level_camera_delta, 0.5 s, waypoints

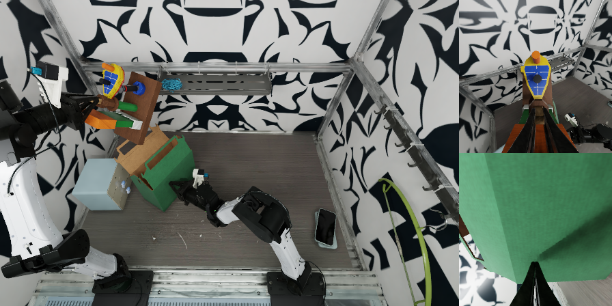R -222 759 438, -86 4 51, 3 100 -2, 0. L -363 369 470, 47 23 85, 87 2 -49, 14. Camera 914, 1 78 62, 100 -1 0

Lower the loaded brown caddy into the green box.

R500497500500502500500 L498512506495505496486
